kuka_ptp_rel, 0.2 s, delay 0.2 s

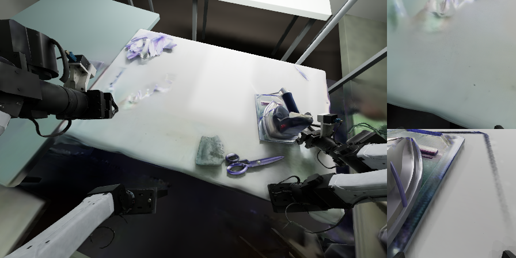R joints -53 99 17 27 -53 -48, 262 -430 13, 85 21 -49, 23 -97 -2, 78. L joints 6 67 67 -67 2 5, 258 329 214, 41 0 -91, 1 -100 0, 70. Camera 38 78 562, 39 -3 -92, -4 -100 2

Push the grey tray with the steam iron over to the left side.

R: PTP_REL {A1 0.60, A2 -0.89, A3 -0.28, A4 0.75, A5 0.84, A6 0.68}
R: GRIP(79.9)
L: GRIP(70.2)
